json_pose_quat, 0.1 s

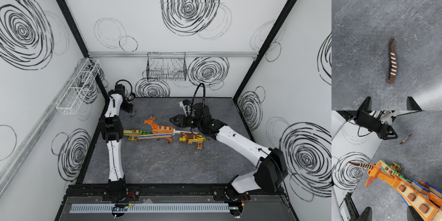R 324 16 257, 40 81 -43, 49 -58 -64, 40. L 539 339 80, 27 -9 -96, -46 -88 -5, 39. Camera -126 65 886, 64 -1 -77, 0 -100 1
{"right": {"position": [0.324, 0.016, 0.257], "rotation": [0.436, -0.834, -0.133, -0.311], "gripper": 0.040}, "left": {"position": [0.539, 0.339, 0.080], "rotation": [0.009, 0.960, -0.240, 0.142], "gripper": 0.039}}

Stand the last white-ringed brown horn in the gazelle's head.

{"right": {"gripper": 0.042}, "left": {"position": [0.541, 0.333, 0.057], "rotation": [0.033, 0.960, -0.241, 0.142], "gripper": 0.040}}
